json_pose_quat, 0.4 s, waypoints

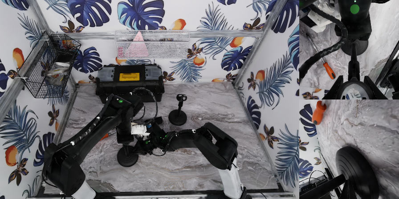R 240 135 32, -8 81 -58, 6 -58 -82, 0. L 233 152 181, 0 3 -100, -99 -15 -1, 34. Camera -118 54 883, 64 -1 -77, -2 -100 0
{"right": {"position": [0.240, 0.135, 0.032], "rotation": [0.458, -0.887, -0.046, 0.021], "gripper": 0.000}, "left": {"position": [0.233, 0.152, 0.181], "rotation": [0.013, -0.758, 0.652, 0.008], "gripper": 0.034}}

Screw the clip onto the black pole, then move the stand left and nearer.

{"right": {"position": [0.232, 0.122, 0.006], "rotation": [0.410, -0.911, -0.026, 0.037]}, "left": {"position": [0.228, 0.153, 0.180], "rotation": [0.019, -0.624, 0.781, 0.007], "gripper": 0.000}}
